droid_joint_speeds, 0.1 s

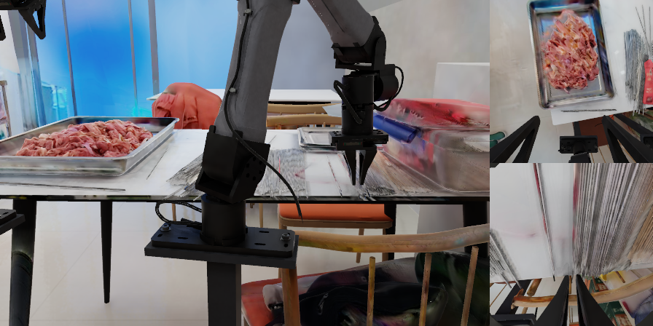R joints -37 105 70 -53 4 -43, 256 -435 30, -3 -6 -100, 9 -99 6, 12. L joints 12 77 100 -85 7 11, 278 268 305, 47 -2 -88, -2 -100 1, 92. Camera -524 -353 262, 95 17 -26, 18 -98 0

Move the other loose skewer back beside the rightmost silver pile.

[0.04, -0.10, -0.25, 0.13, 0.02, 0.03, 0.88, 0.00, 0.00, 0.00, 0.00, 0.00, 0.00, 0.00]
